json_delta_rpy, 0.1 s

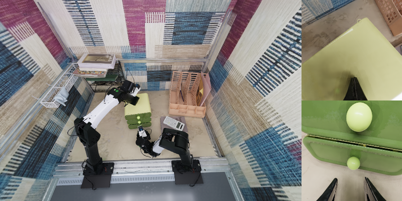R 251 17 41, 88 29 -37, 33 -94 3, 39. L 416 48 241, 47 -29 -83, -52 -85 0, 0. Camera -123 -54 893, 63 -2 -77, -3 -100 0

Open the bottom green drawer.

{"right": {"position": {"x": 2.4, "y": 0.7, "z": -0.2}, "grip": 0.42}, "left": {"position": {"x": -0.4, "y": -0.4, "z": 0.0}, "rotation": {"roll": 0.0, "pitch": -0.3, "yaw": 0.0}}}
